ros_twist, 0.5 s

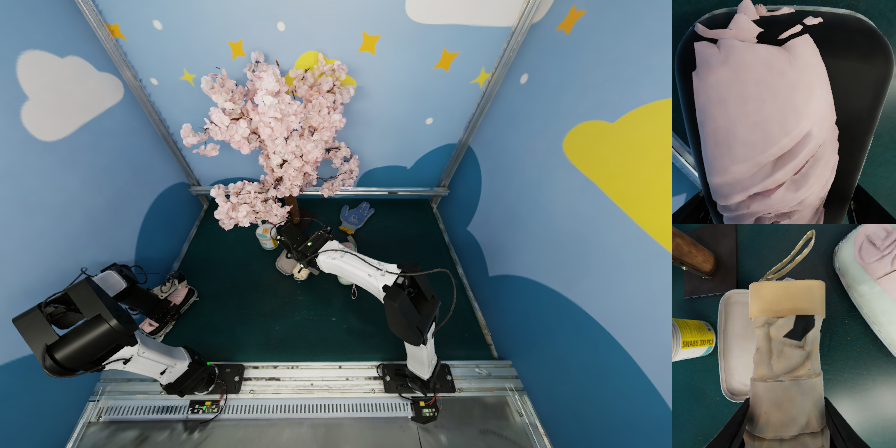R 337 24 139, 51 8 -86, -44 -83 -34, 48. L 189 503 28, 4 -1 -100, -43 -90 0, 83. Camera -52 -54 803, 63 -2 -78, -1 -100 2

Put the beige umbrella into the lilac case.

right_twist: {linear: {x: 0.074, y: 0.083, z: -0.026}, angular: {x: 0.05, y: -0.03, z: 0.00}}
right_gripper: {position: 0.038}
left_twist: {linear: {x: 0.000, y: 0.000, z: 0.000}, angular: {x: 0.00, y: 0.00, z: 0.00}}
left_gripper: {position: 0.042}
